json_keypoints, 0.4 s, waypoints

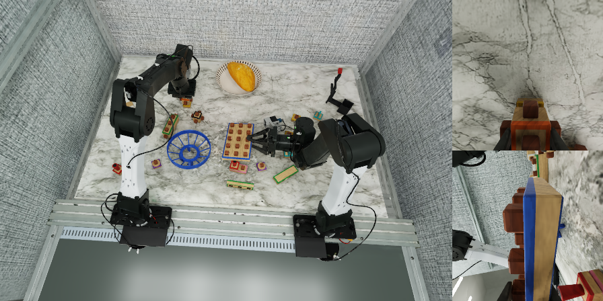R 268 -52 101, 8 99 -11, -14 -10 -99, 27. L 485 215 63, 29 1 -96, -3 -100 -2, 31. Camera -173 11 865, 46 3 -89, 6 -100 0
{"right": {"points": [258.3, -171.3, 114.2, 271.2, -50.1, 124.1, 264.6, -54.6, 78.1]}, "left": {"points": [450.5, 213.5, 177.5, 484.1, 189.4, 62.0, 485.8, 240.2, 63.1]}}

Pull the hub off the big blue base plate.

{"right": {"points": [258.6, -171.2, 113.4, 269.1, -51.3, 110.2, 266.3, -53.3, 90.5]}, "left": {"points": [450.1, 218.9, 175.4, 484.3, 208.8, 60.4, 485.1, 228.8, 60.6]}}
